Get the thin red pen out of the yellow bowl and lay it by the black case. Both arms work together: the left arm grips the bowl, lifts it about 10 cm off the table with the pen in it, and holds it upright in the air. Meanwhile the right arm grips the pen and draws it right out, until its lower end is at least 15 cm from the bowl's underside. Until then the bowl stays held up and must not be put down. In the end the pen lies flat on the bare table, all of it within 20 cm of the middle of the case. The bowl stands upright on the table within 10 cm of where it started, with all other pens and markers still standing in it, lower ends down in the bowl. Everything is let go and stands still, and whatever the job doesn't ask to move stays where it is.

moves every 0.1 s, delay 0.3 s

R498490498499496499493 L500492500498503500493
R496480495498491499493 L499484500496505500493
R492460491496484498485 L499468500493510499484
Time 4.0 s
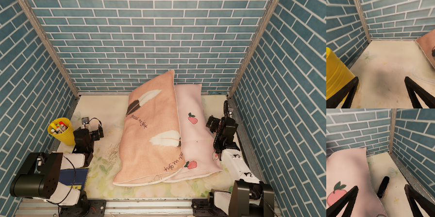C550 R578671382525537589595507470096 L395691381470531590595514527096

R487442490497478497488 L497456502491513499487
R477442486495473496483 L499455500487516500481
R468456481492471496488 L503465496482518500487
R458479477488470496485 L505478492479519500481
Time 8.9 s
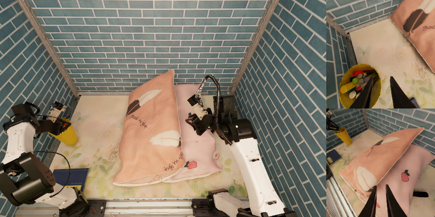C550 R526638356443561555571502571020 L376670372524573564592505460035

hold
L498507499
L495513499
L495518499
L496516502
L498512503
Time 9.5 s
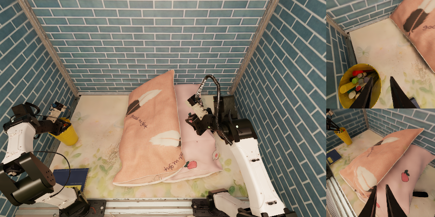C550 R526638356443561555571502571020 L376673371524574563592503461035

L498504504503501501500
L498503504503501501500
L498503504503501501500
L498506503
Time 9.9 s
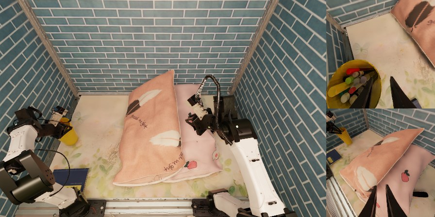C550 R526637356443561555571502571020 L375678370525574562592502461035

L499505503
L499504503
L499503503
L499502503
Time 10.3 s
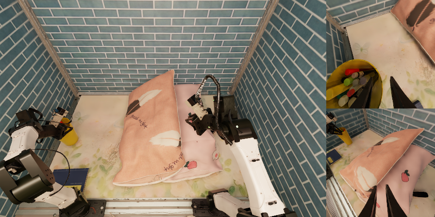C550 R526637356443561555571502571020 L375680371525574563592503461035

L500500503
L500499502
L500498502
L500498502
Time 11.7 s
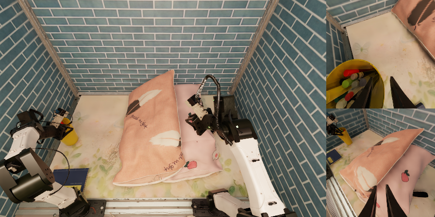C550 R526637356443561555571502571020 L374681371525573564592504460035

L501498501
hold
hold
hold
L500499501500500500480
L500499500500500500480
L500499500500500500489
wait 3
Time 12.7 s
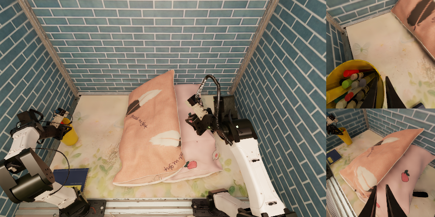C550 R526637356443561555571502571020 L374681371525573564592504460016

L500499500500500500492
L500499500500500500492
hold
hold
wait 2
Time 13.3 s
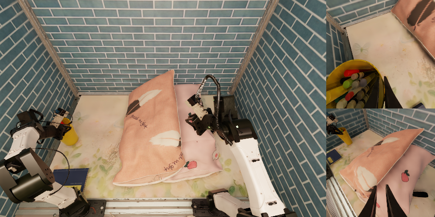C550 R526637356443561555571502571020 L374681371525573564592504460009

L500499500500500500491
L500499500500500500491
L500499500500500500492
hold
hold
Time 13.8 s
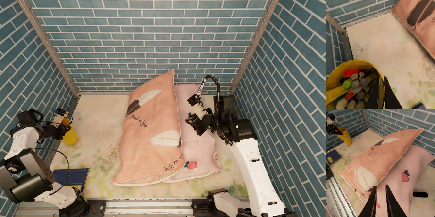C550 R526637356443561555571502571020 L374681371525573564592504460009

R496499497500498499500 L500491500
R493499493500496499500 L500483500
R488498488500493499500 L500469501
R484499483499491499500 L499457502502500501492
R482498480499489499500 L498447504504500503492
R481497478499488499500 L500444504505500504492
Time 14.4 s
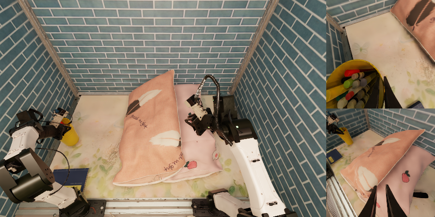C550 R524637355442561554568501573020 L375679370526574562592501460008

R481497478499488499500 L507449497504500503492
R481498478498488499500 L514454492504500502492
R481499478498489498500 L523461485503499502492
R482499479498489498500 L530463481504500503492
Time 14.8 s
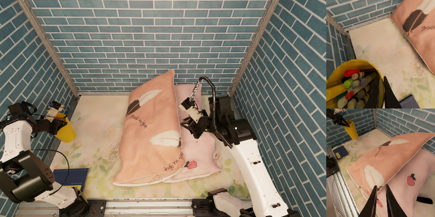C550 R518635349436562546559501581020 L375666371526574562592502460008

R482501480498489498500 L534467479506500504492
R484502481498490498500 L535475477506499505492
R488503487498493498500 L524487483504498504492
R489503488497493498500 L523492482503500503492
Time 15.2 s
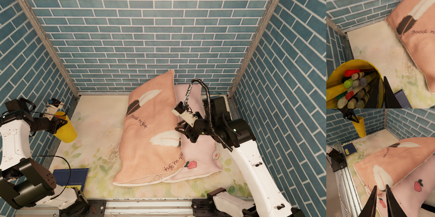C550 R512633342432562538549500587020 L383657365527574562591500459008

R488502489498493498500 L522494483503501504492
R488503489498493498500 L524494482504503504492
R487504488497493498500 L528491478505508504492
R488504488497493498500 L528490475506512504492
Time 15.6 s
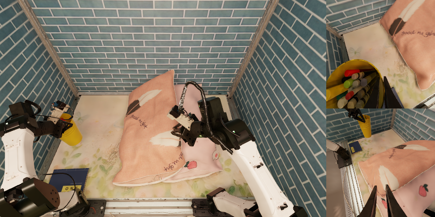C550 R508632337429563532541500591020 L393656358528574561591500458008

R487503488498493498500 L528491475506515504492
R487503488498493498500 L533492472506519503492
R486503488498492498500 L536492471506521502492
R488503490498493498500 L534493473506521501492
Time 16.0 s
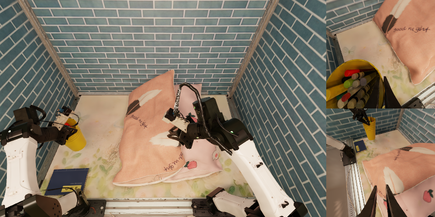C550 R504632333427564526534500594020 L401656349532575558587500451008

R487504489498493497500 L535494472506521501492
R486503487498492497500 L536495471506522501492
R487503488498493498500 L534495472506521501492
R488503489498493498500 L534494471506522500492
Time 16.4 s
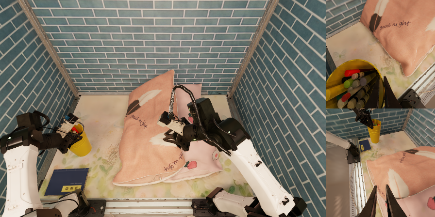C550 R500631329426564519526501597020 L411655340542575552577501437008

R488504488498493497500 L535495470506522499492
R487504489498493497500 L532496474505520499492
R487504488498493497500 L534496472505521498492
R487504488498493497500 L534495471505521498492
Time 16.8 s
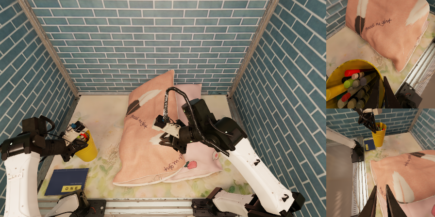C550 R495630325425565513517501598020 L420655331551575543563502423008

R488504489498494497500 L530496475505519498492
R487503489498493497500 L531495473504519498492
R486504488498493497500 L532496473504520498492
R488504489498494497500 L528497478504517497492
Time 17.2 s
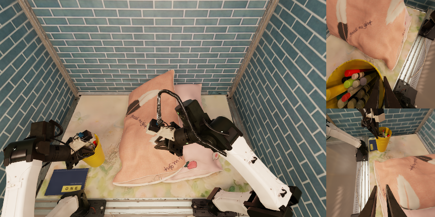C550 R491629320424565506509501600020 L430654321559574532546502411008

R486506488498493497500 L528498478503516498492
R485506487498493497500 L529497479503515498492
R486506489499493497500 L526496484504514498492
R483509491499494497500 L526496488504512498492
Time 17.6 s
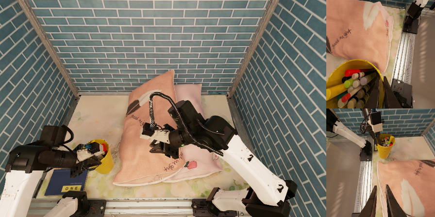C550 R487629316425566500501502600020 L439654311565574519526503403008

R481510492499495497500 L528496490506511498492
R482511494499496498500 L528496491507511498492
R480512498 L528494492506510496492
R480512501 L527493497507508496492
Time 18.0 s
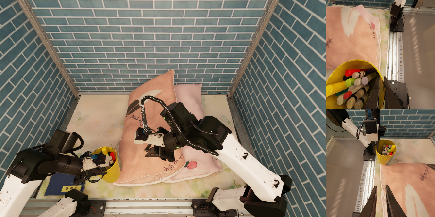C550 R483630311426567493493503600020 L448655301567574503504500400008

R480516502 L528493498507508495492
R484517504499502497500 L524494503507506495492
R483519506499503497500 L520494506507505495492
R483519505499503497500 L518493506507507495492
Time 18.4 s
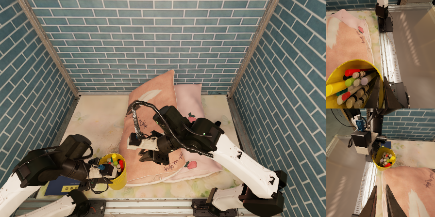C550 R478630309425566490488502599020 L454655294566574491487499401008

R483519504499503497500 L517493504507508494492
R485519505499503497500 L517491503507509493492
R487517506499503497500 L516488502508509492492
R488517505499503498500 L515487501508510491492
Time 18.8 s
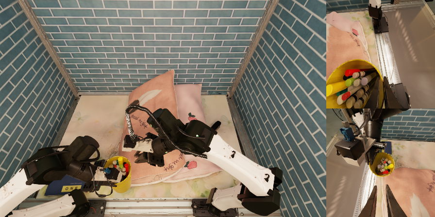C550 R474633308426566490488502599020 L457656293564576486481497402008

R488517504499502498500 L515485500507510491492
R487518503499502497500 L514484501507510490492
R488516504499502497500 L513483501507509490492
R491514504499503497500 L512483501507507490492
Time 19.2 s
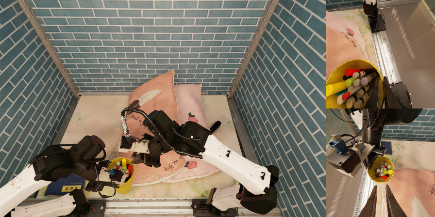C550 R472635309426566490489502599020 L459658292561577481475497403008

R494513505500503498500 L510484501506505491492
R495512504500503498500 L510485502506504491492
R496512503499502497500 L510484502506503491492
R497510503499502498500 L510485502506503491492
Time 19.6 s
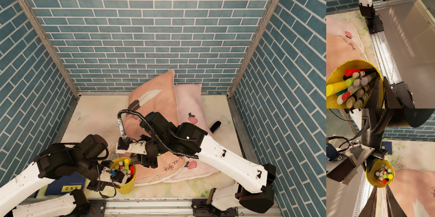C550 R470636309426566490489502599020 L460657292561576479470498405008

R497510503499502498500 L509485502506503491492
R497510503499502498500 L509485503506503491492
R497510503499502498500 L509485503506503491492
R497510503499502498500 L509485503506503491492
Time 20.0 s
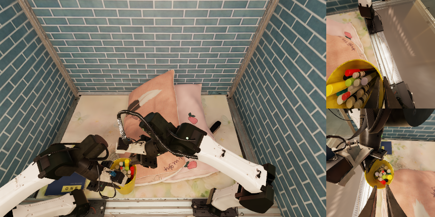C550 R470637309426567490489502599020 L460657291561576479469498405008

R497509503499502498500 L509485503506503491492
R498506502 L509485503506503491492
R498504501 L509485503505502492492
R499503501 L508486503505502492492
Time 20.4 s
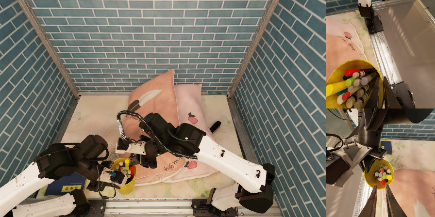C550 R469638309426567491490503599020 L460657291561576478469498405008

R499504500 L508487503505501493492
R499504500 L508488503505501493492
R499504500 L507488503505501493492
R499503500 L507488504504501493492
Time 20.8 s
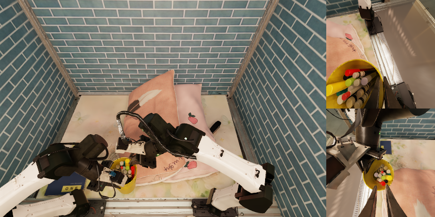C550 R469638309426567491491503600020 L461657292562576479468499405008

R499503500 L507488504504501493492
R499503500 L507488503504501493492
R499502501 L507488503505501493492
R499503501 L507488503505501494492
R499502501 L507488503505501494492
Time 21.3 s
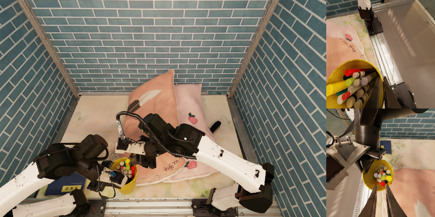C550 R469638309427567491491503600020 L461657291562575478468499405008

L507488504505501493492
L506489504504501494492
L506489504504501494492
L506489503504501494492
R496506499500507499500 L507489503504501494492
R493511499501514499500 L507489503504501494492
R491514498501519500500 L507489503504501494492
R491509502502524502500 L506489504504501494492
R491502506503527505500 L506489504504501494492
R490499508503528506500 L506490503504501494493
